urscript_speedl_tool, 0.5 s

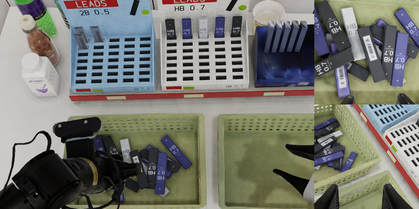R 126 568 189, -64 54 55, 51 -23 83, 30. L -151 715 233, 18 92 34, 98 -20 2, 29. Camera 879, -9 89 45, 99 10 0

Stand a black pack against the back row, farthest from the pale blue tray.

speedl(in_tool([0.000, 0.000, 0.000, 0.00, 0.00, 0.00]), a=5) # right
rq_move(178) # right
speedl(in_tool([-0.003, 0.022, 0.073, 0.07, -0.44, -0.27]), a=5) # left
rq_move(177) # left
